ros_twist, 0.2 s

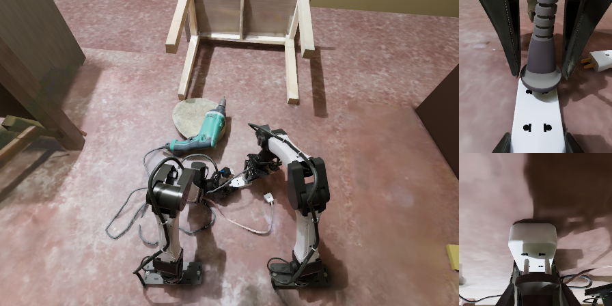R 360 -46 61, -16 45 -88, -95 -30 2, 36. L 346 9 19, 28 -89 -36, -95 -30 2, 44. Camera -103 28 943, 55 0 -84, 1 -100 1

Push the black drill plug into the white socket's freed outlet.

right_twist: {linear: {x: 0.002, y: -0.001, z: -0.015}, angular: {x: 0.00, y: 0.00, z: 0.00}}
right_gripper: {position: 0.000}
left_twist: {linear: {x: 0.001, y: 0.002, z: 0.000}, angular: {x: 0.00, y: 0.00, z: 0.00}}
left_gripper: {position: 0.000}
